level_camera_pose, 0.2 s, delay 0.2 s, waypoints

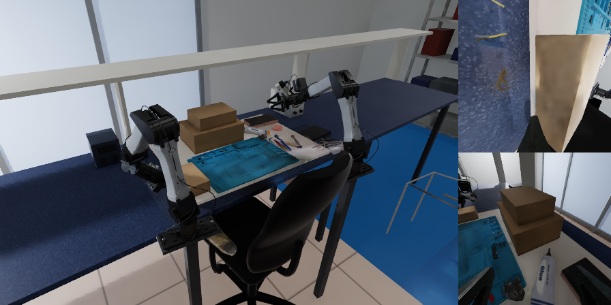R 231 561 1453, -97 21 -6, -6 1 100, 91. L -231 715 931, 59 71 38, 59 -70 39, 0. Camera 745, 0 51 86, 100 0 0
R558640613403521494494501600091 L442679483559571538559430539000

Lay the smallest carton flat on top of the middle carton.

R558640613403522494495502600092 L444679484559570539559429538000
